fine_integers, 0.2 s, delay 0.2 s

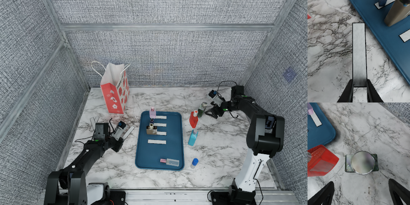R 476 -271 104, 42 56 -71, 80 -60 0, 85. L 282 252 65, 51 -32 -80, -55 -84 -1, 22. Camera -119 58 896, 63 1 -78, 1 -100 -1
47572,-27145,10422,-23485,-11815,-9647,8484,28248,25237,6515,27078,-8117,9173,2240

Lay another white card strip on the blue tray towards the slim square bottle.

47570,-27142,10428,-23477,-11814,-9651,8506,25553,20825,6369,24330,-12637,7777,1882
